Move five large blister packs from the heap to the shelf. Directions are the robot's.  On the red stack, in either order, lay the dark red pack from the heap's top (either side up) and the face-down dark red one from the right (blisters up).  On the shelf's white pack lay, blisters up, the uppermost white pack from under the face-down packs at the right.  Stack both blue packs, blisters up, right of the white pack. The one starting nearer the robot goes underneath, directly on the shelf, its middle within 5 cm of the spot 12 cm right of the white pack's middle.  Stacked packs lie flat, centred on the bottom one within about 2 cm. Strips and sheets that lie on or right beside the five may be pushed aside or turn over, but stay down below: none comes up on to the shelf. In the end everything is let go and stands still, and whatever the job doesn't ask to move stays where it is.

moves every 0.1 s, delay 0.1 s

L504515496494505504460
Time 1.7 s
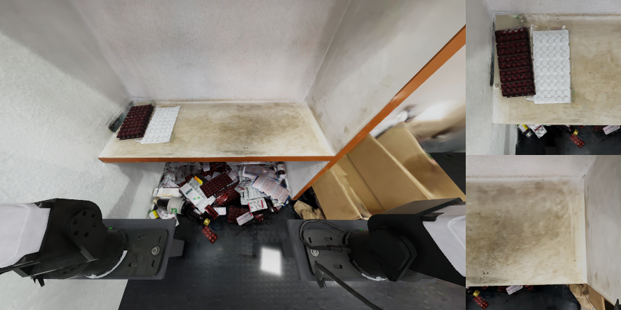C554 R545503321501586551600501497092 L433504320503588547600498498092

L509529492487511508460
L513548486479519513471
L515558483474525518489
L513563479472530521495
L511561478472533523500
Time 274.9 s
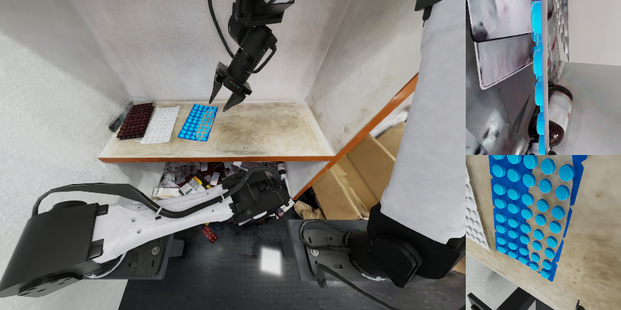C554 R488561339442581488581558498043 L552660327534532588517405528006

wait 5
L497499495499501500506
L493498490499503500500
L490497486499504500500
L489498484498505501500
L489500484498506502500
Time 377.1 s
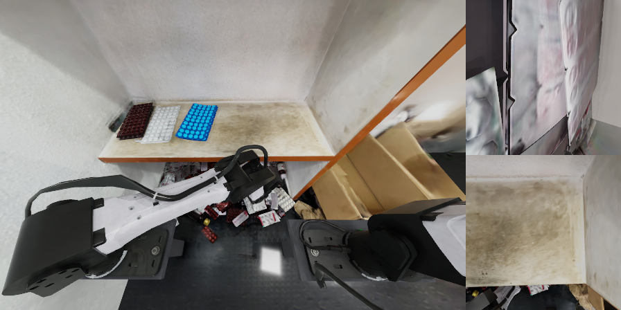C554 R545503322501586551600500497042 L541668341520552583519415548024

L492499498502497501500
L491499498502498501500
L494499498
L496499499
hold
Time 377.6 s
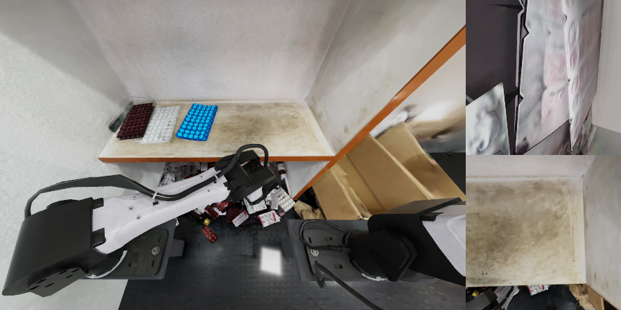C554 R545503322501586551600500497042 L538668340517551584519414548024

hold
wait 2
L498499497500500499500
L497499494499502499500
L498500492499503499500
L501500492498504498500
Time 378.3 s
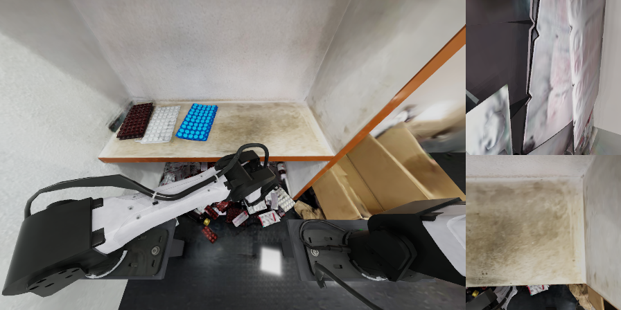C554 R545503322501586551600500497042 L536668339517551584519414548024

L504501491498505498500
L506502489497505499500
L508503489498505499500
L508503488498505499500
L508503488498505499500
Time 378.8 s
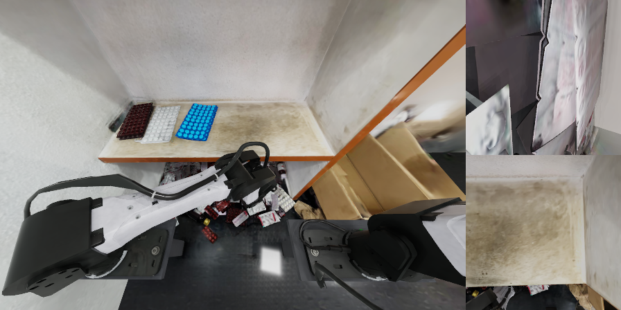C554 R545503322501586551600500497042 L534668337518551584519414548024

L508503486498505499500
L508503485498506499500
L509503485498506499500
L509503488498505500500
L510503490498505500500
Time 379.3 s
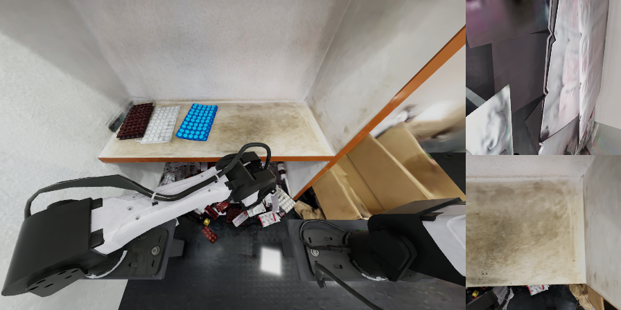C554 R545503322501586551600500497042 L533668335519551584519414547024

L510503491498505499500
L510503491498505499500
L510503490498505500500
L508502492498504500500
L506502494498503500500
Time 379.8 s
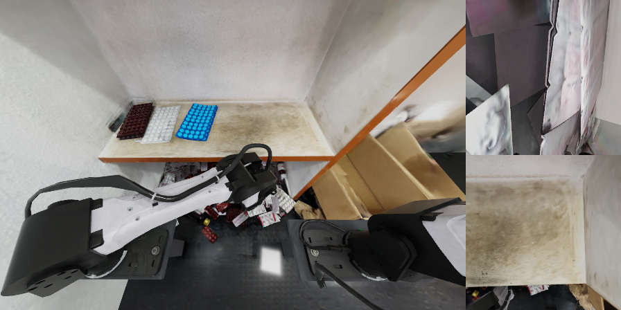C554 R545503322501586551600500497042 L534668334520551584520414547024

L504502497
L503501498
L503500499
L502500499
hold
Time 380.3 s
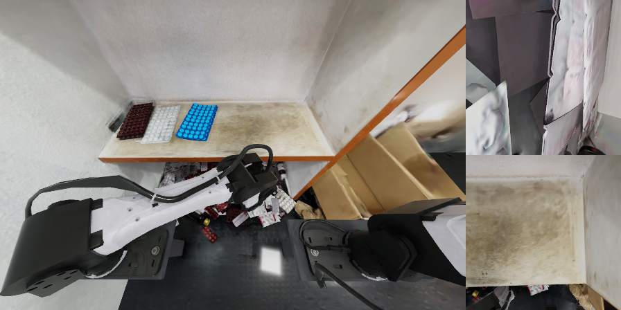C554 R545503322501586551600500497042 L535668333522551583520414548024

hold
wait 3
L498500503
L496499506499500499500
L494499509499499500500
L492500511
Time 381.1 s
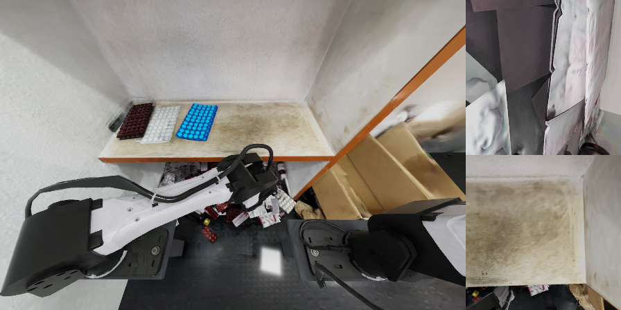C554 R545503322501586551600500497042 L536668332523552582521415548024

L490499513500496501500
L488498515501494502500
L488498514502494502500
L486498516503492502500
L484499518504490503500
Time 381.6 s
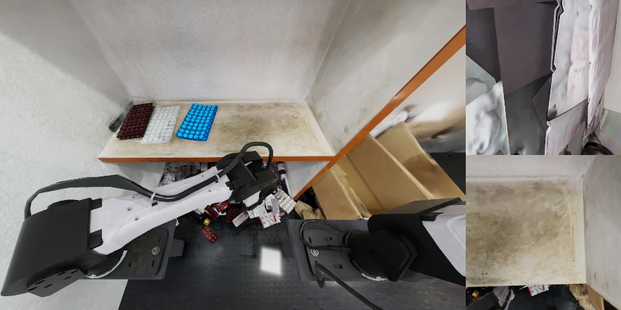C554 R545503322501586551600500497042 L536668333524554581522416550024

L484498517504490503500
L484500516504491504500
L483503516503490506500
L484503515503491505500
L484502513503492502500
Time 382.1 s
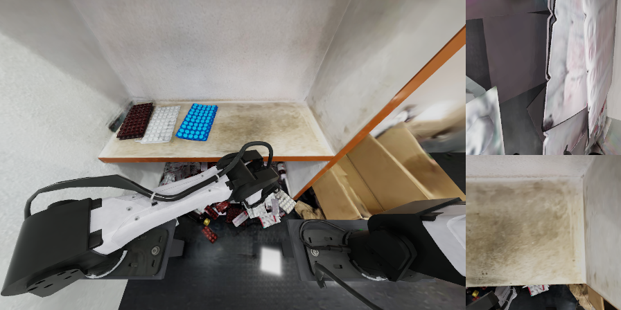C554 R545503322501586551600500497042 L536669335518555581526418551023

L484502511503493501500
L484503511503493501500
L484503511503493500500
L484503511503493500500
L484503509503494500500
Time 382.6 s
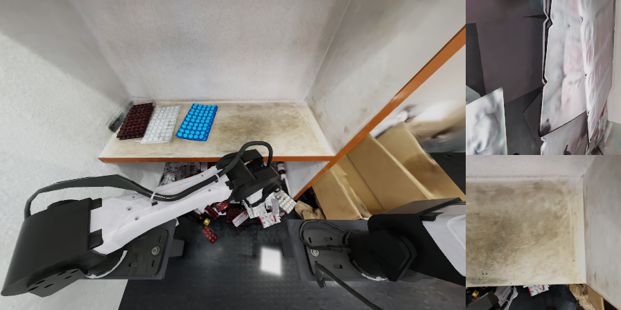C554 R545503322501586551600500497042 L535669336516555582526418551023

L487504505502495501500
L491504501
L495503499
L496503499
L497503498
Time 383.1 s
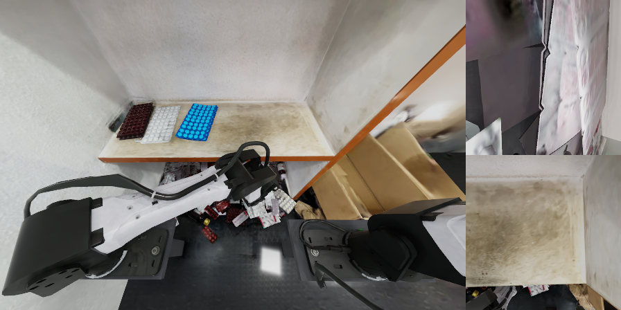C554 R545503322501586551600500497042 L532669338512553584523416549023

L498503498
L498503498
L498503498
L499502498
L498503498
L498502498
L498502498
L498503498
L498503498
L498502498
L498502499
L498502499
L499502499
L499502499
L499502499
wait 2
L500501501500500501500
L499501502500499502500
L499502504501498504500
L499502505501497504500
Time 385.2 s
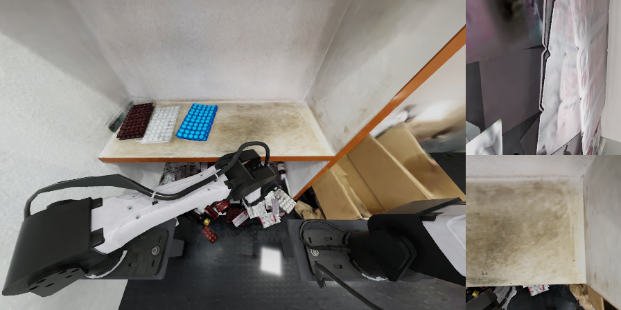C554 R545503322501586551600500497042 L532669338511553584523416549023

L499502506501497504500
L498501505501498504500
L499501504501498503500
L499502502
L500502501
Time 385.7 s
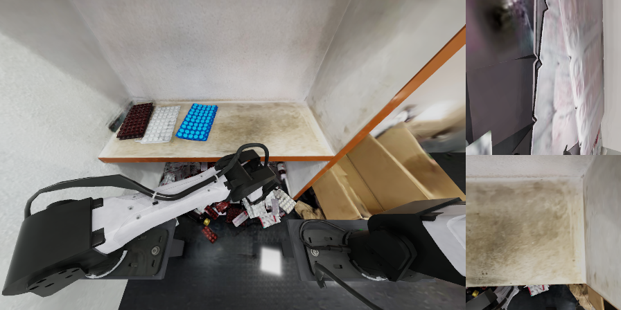C554 R545503322501586551600500497042 L532669340505551586525416548023

L500502501
L500502500
L501502500
L501502500
L501502500
L501502500
L500502500
L501502500
L501502500
L501502500
L501502501
L502503502
L502503502499500502500
L503502503
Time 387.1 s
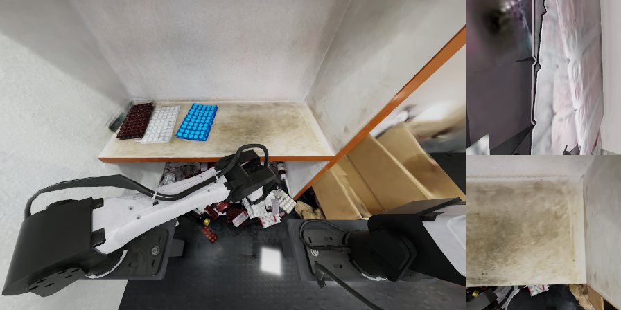C554 R545503322501586551600500497042 L531669340504551586525416548023

L503502502
L503502501
L503502501
L503502501
L503502501
L503502501
L503502501
L503502501
L503502501
L503502501
L502502501
L503502501
L503502501
L503502501499501501495
L503502501499501501495
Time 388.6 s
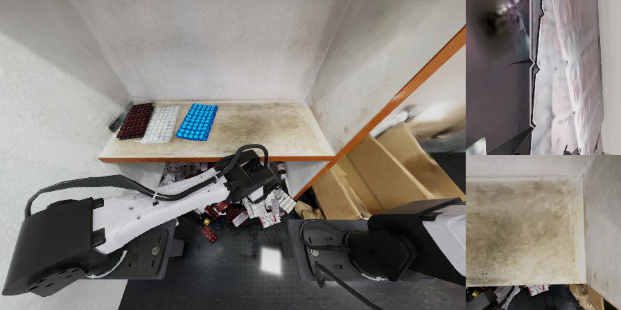C554 R545503322501586551600500497042 L531669341503551586526416548022

L503502501499501500495
L503500501500501500495
L503500501500501500495
L504499501500501500495
L504499500500501500495
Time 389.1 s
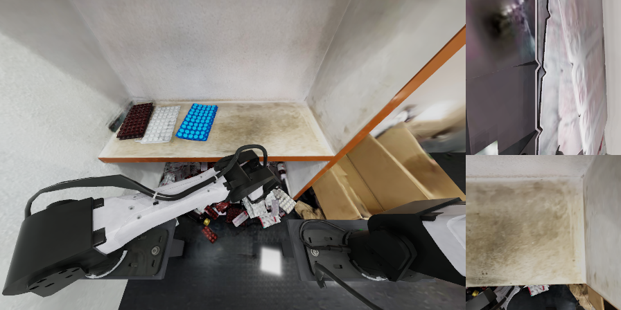C554 R545503322501586551600500497042 L531669341503552586526417549013

L504500499500501500495
L503500498500501501495
L503500498
L503500498
L503500498500501501508
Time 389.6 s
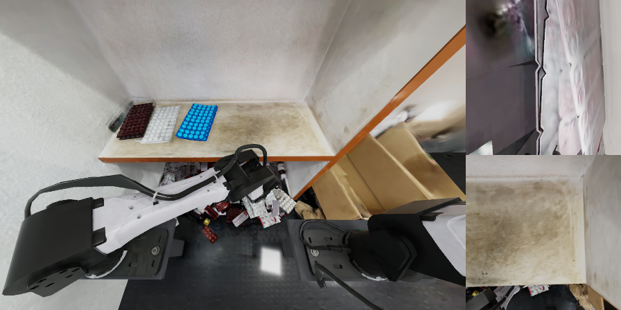C554 R545503322501586551600500497042 L531669342503551586526417549011

L503500498
L503500498
L503500498
L503500498
L502500498
L503500498
L503500498
L503500498
L503500498
L503500498
L503500498
L503500498
L503498495499502501500
L504496493497503502500
L505494490496504503500
L508492489496505503500
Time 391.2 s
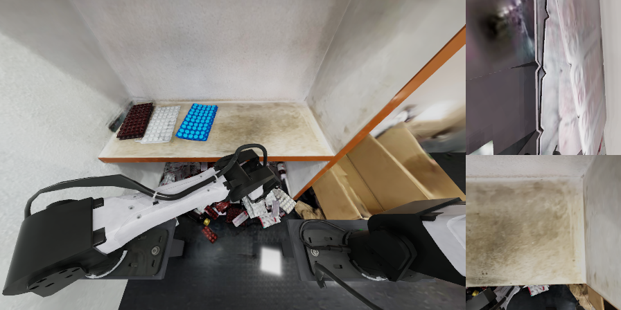C554 R545503322501586551600500497042 L531669341502552585527417550011

L512490488496505502500
L516488488496506501500
L519487488496506500500
L523486488497506499500
L526486490498506498500
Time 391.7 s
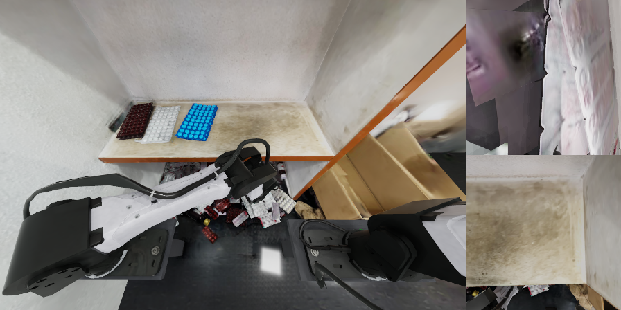C554 R545503322501586551600500497042 L527670338500556583533422553011

L528485490498506497500
L528485489498507497500
L529484490498507496500
L529485493499506496500
L528485495499505495500
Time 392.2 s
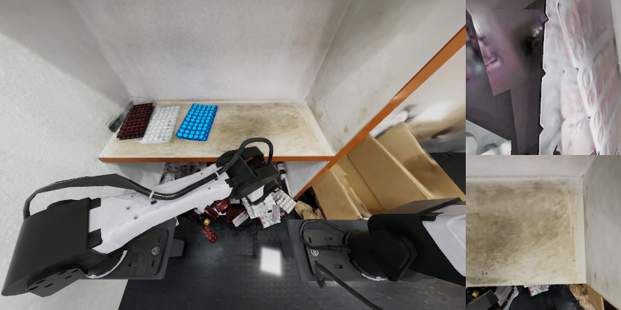C554 R545503322501586551600500497042 L527670335500558581536424554011

L527485495499505495500
L527485495499505495500
L528485496500505495500
L526485498500504495500
L521485502501502496500
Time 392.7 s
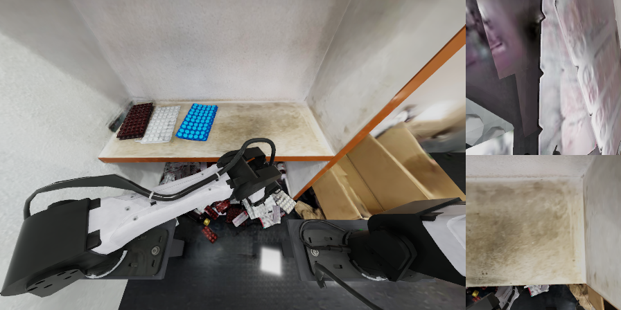C554 R545503322501586551600500497042 L529670333503560580538425555011

L515486506502500496500
L510487508504499497500
L506488509504498498500
L505489509504498499500
L504489508504498499500
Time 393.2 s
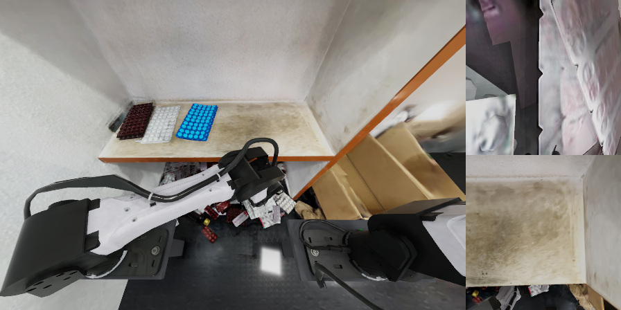C554 R545503322501586551600500497042 L532670332507563578538426556010

L503490508504498499500
L502492507504498499500
L500495505503498500508
L499498503
L500500500500500500500
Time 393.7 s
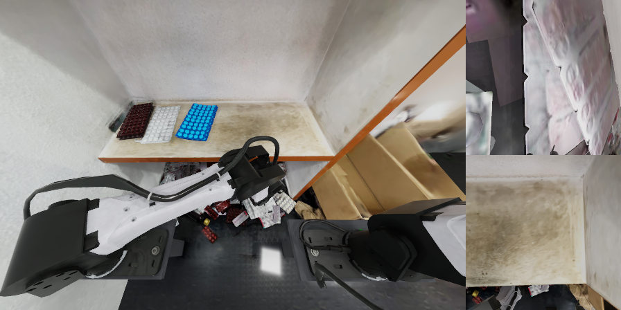C554 R545503322501586551600500497042 L533667333506560580537424554008

L500500500500500500508
hold
hold
L500501499500500500508
hold
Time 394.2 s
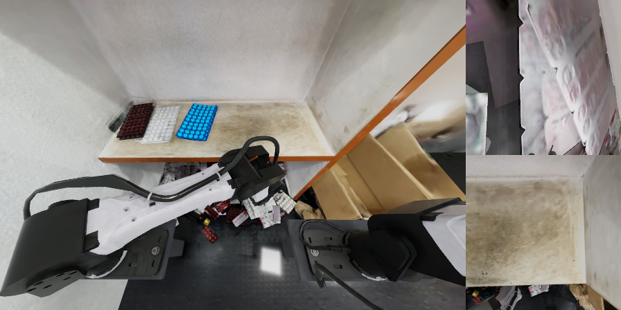C554 R545503322501586551600500497042 L533667333506559580537424554006

hold
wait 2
L498500496501501497500
L496500493503501493500
L491502489503501493500
L487506485502501496500
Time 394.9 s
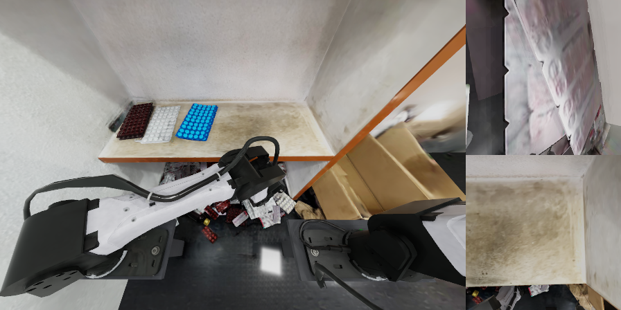C554 R545503322501586551600500497042 L535665334511555583530419550005

L487508486501501497500
L485509486501501497500
L482511486501500497500
L480514485501500498500
L480517486
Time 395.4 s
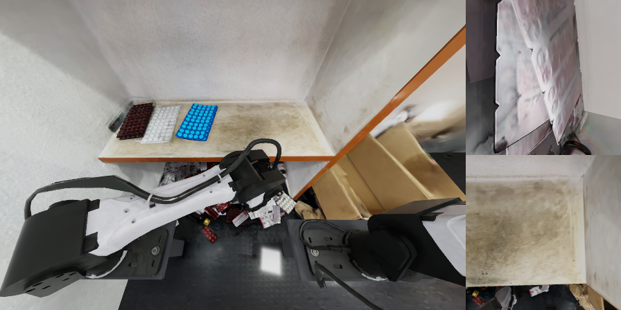C554 R545503322501586551600500497042 L536661332518548586521413544005

L478521486497500504500
L476524487496500505500
L476524487496500505500
L477523488497500505500
L477523488497500505500
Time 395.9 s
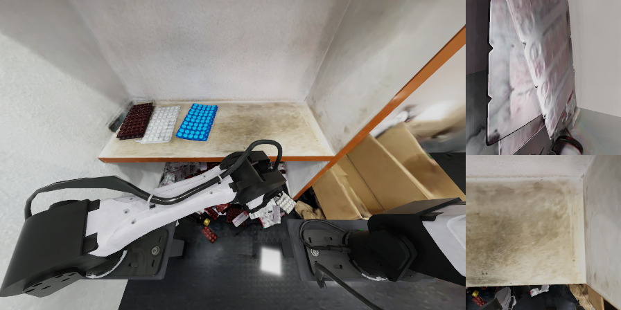C554 R545503322501586551600500497042 L536660332519546587519412543005

L480520489497500504500
L488512493498500503500
L498503498
L503499500
L503499500
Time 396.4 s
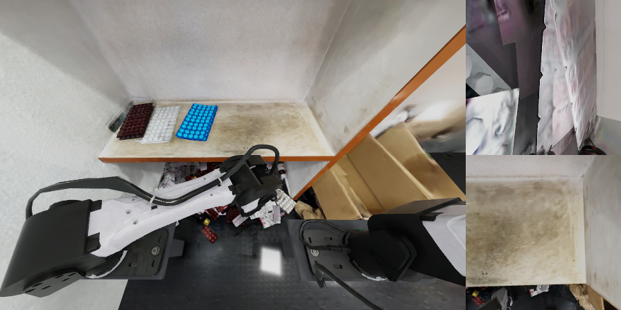C554 R545503322501586551600500497042 L530666329517549585523414545005

L503499501
L502499501
L502499501
L502499501
L502499501
L502499501
L502499501
L502499501
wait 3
L503498505498502502523
L504496508497504503523
L506494511496506504512
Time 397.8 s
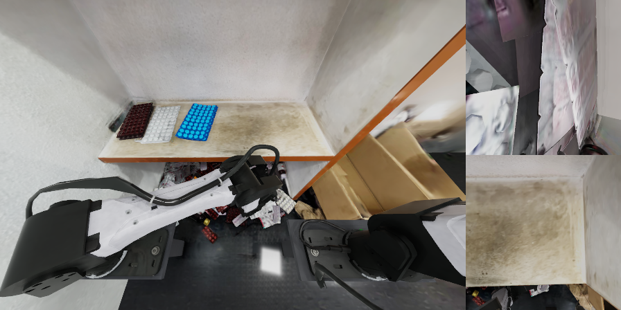C554 R545503322501586551600500497042 L531666328517550585524415546021

L506492511497505503500
L506491512497505503500
L507489512497505503500
L507488514497505504500
L508487515497505504500
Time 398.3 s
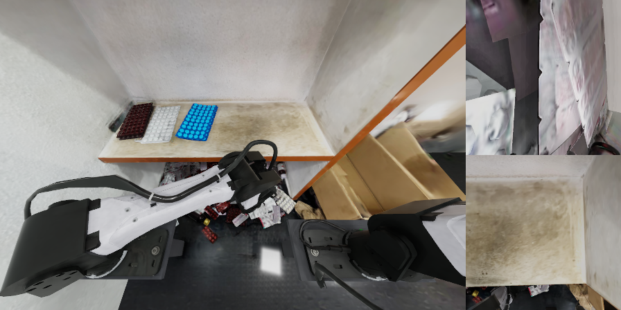C554 R545503322501586551600500497042 L532667330520555581531418548027

L508486514498504503500
L508486511499503501500
L507486510
L505488509
L503488509
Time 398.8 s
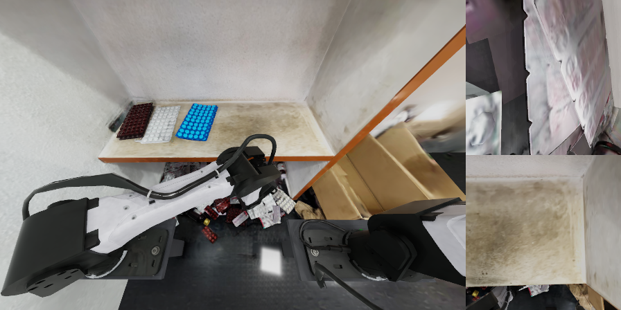C554 R545503322501586551600500497042 L533667331521558579535420549027

L503488509
L503488509
L504489508
L503492505
L501498501
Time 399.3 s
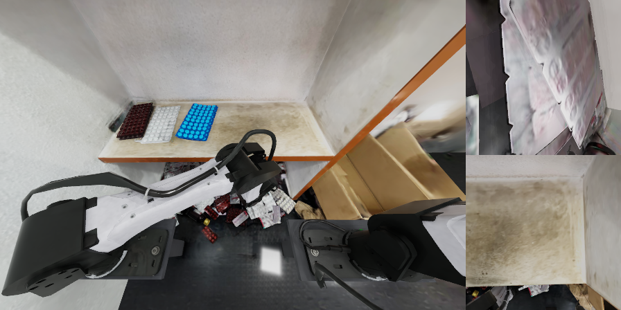C554 R545503322501586551600500497042 L534664334522557579535420549027

L498501499
L498502499
L498502499
hold
hold
L499503500500500500522
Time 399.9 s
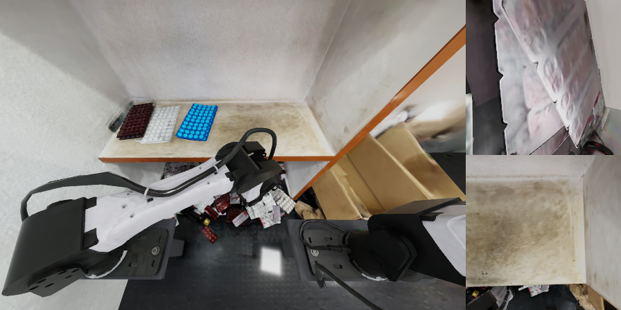C554 R545503322501586551600500497042 L534663334522558579535420549027

L500505500500500500522
L500507499500500500511
L501510499
L500510499
L496511497
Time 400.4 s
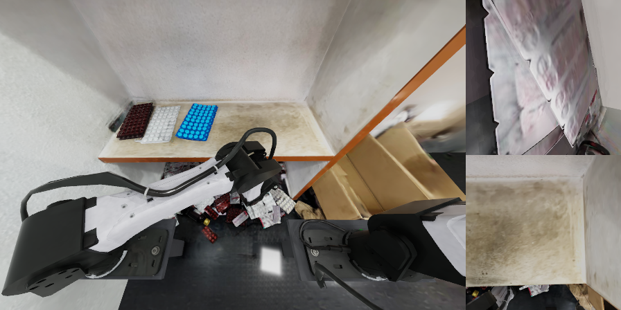C554 R545503322501586551600500497042 L535663335522557579534419548049

L492514494
L491514494
L491514494
L491514494
L493513495
L496508496
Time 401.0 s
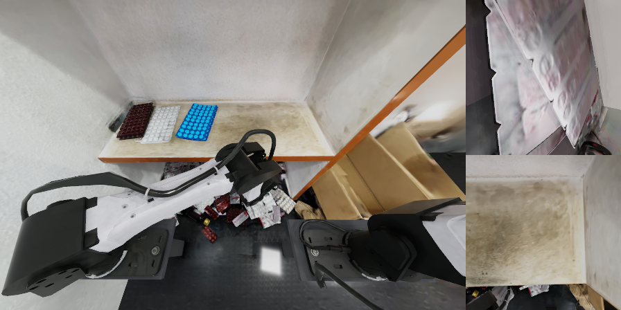C554 R545503322501586551600500497042 L535664334522557579535420549049

L499503499
hold
L502499500
hold
hold
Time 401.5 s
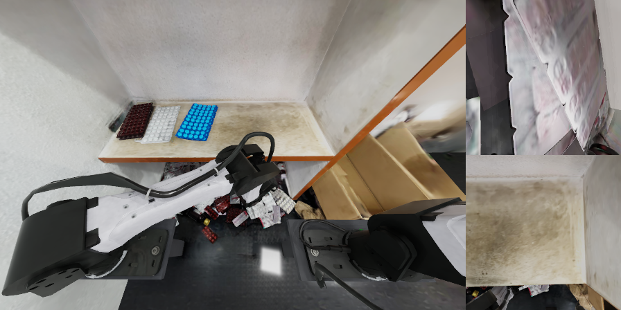C554 R545503322501586551600500497042 L534666334522558579535420549049

hold
L500502500500499499500
L499503500500498498500
L498505500500498497500
L496506499499497497500
L497505500499498497500
L496505499
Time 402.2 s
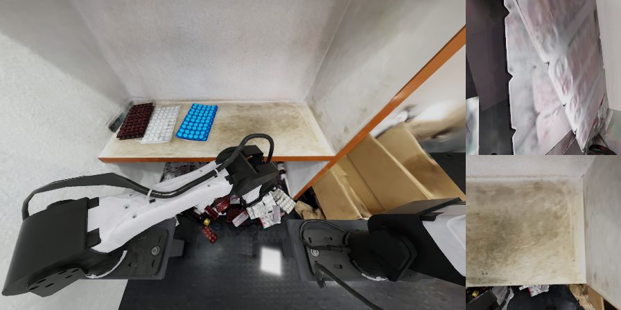C554 R545503322501586551600500497042 L534666334522557579533419549049

L496505498
L495505498
L496505500500498499500
L497505501501498498500
L498504502501498498500
L497504502502498498500
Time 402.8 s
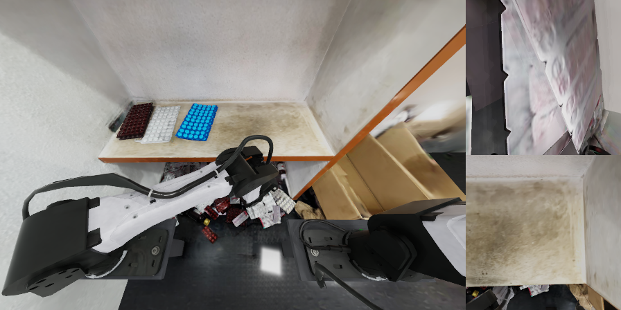C554 R545503322501586551600500497042 L535666335522555580530418548049

L497504502502498498500
L497504503502498499500
L496505501
L495505500
L494505499
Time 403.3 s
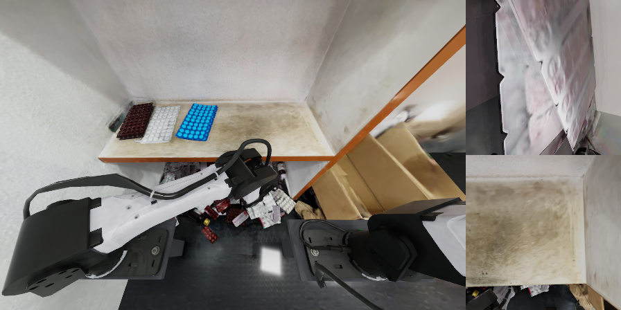C554 R545503322501586551600500497042 L536666336523552582527415546049

L494505499
L493505498
L494505498
L494505498
L494505498
L494504498
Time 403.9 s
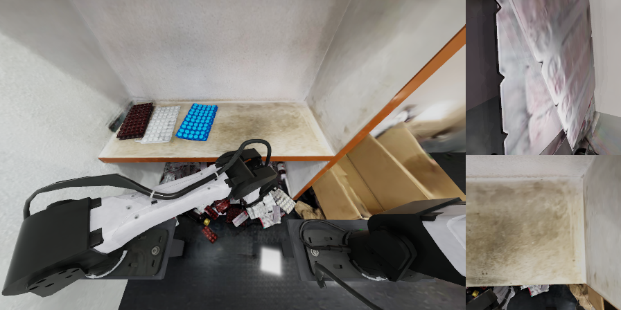C554 R545503322501586551600500497042 L536666337523551583526415546049

L494504498
L494504498
L494504498
L495504498
L495504498
L495504498
L495503499
L496503499
L498502499
L498502500
L498501500
L499501500
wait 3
L500501501
L501500502500500499500
L501499502501499498500
L500499503
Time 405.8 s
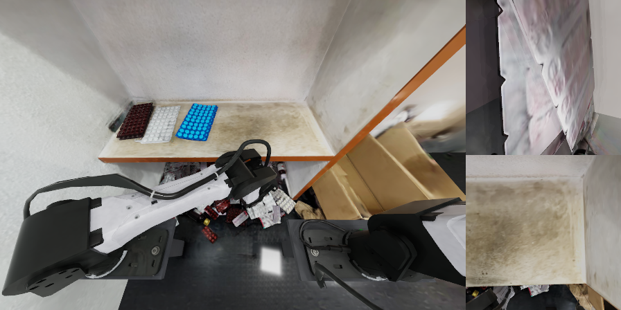C554 R545503322501586551600500497042 L536666337523551583525415545049

L501497503501498497500
L501496504502497496500
L501495503502496495500
L502493504502496495500
L502492504502496495500
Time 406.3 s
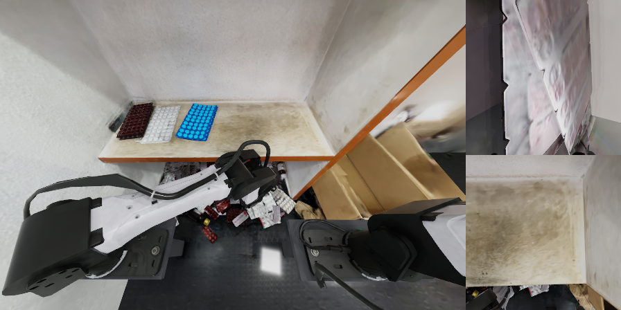C554 R545503322501586551600500497042 L535666337522550584523414545049

L503491504503496494500
L504492503502497495500
L505492503502498496500
L506493502502499497500
L506493502502499497500
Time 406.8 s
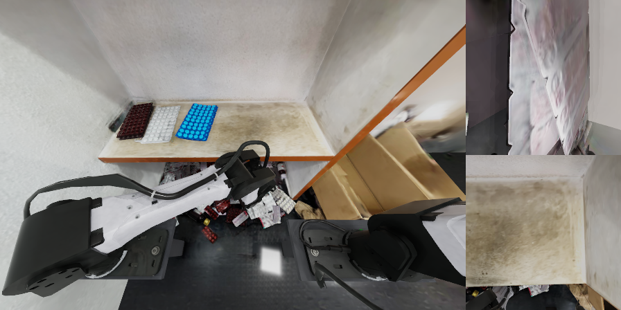C554 R545503322501586551600500497042 L534666337520549585520413545049

L506493502502499497500
L507493502
L507493502
L508493502
L508493502
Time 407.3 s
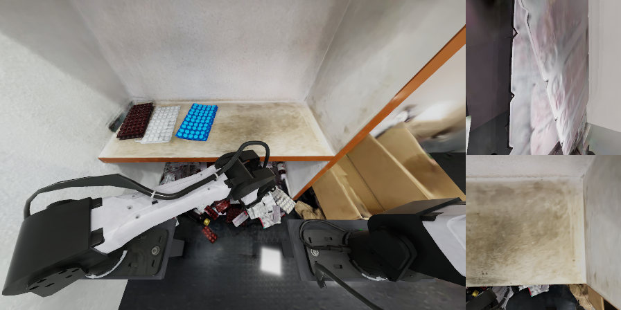C554 R545503322501586551600500497042 L533666337520548586518413545049

L507493502
L507493502
L507494502
L506494503
L506494503
L506494503
L505494503
L506494503
L505495503
L505495503
L504496502
L504496502
L503496502
L503497502
L503497502
L503497501
L502498501
